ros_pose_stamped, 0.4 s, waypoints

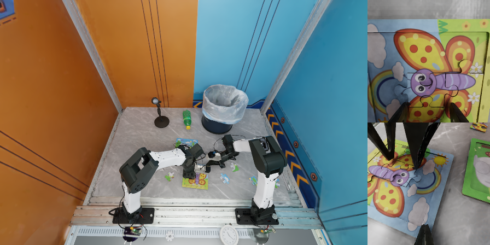R 271 -92 19, -20 80 -57, 97 24 0, 0. L 209 5 22, -4 -24 -97, -99 11 1, 46. Camera -122 48 897, 64 1 -77, 1 -100 -1
right_pose: {position: {x: 0.2707, y: -0.0920, z: 0.0188}, orientation: {x: -0.547, y: -0.698, z: -0.285, w: 0.364}}
right_gripper: {position: 0.0000}
left_pose: {position: {x: 0.2086, y: 0.0054, z: 0.0217}, orientation: {x: 0.661, y: -0.740, z: 0.075, w: 0.095}}
left_gripper: {position: 0.0461}

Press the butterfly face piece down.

right_pose: {position: {x: 0.2676, y: -0.0992, z: 0.0061}, orientation: {x: -0.561, y: -0.705, z: -0.256, w: 0.349}}
left_pose: {position: {x: 0.1959, y: -0.0178, z: 0.0347}, orientation: {x: 0.666, y: -0.739, z: 0.065, w: 0.077}}
left_gripper: {position: 0.0409}
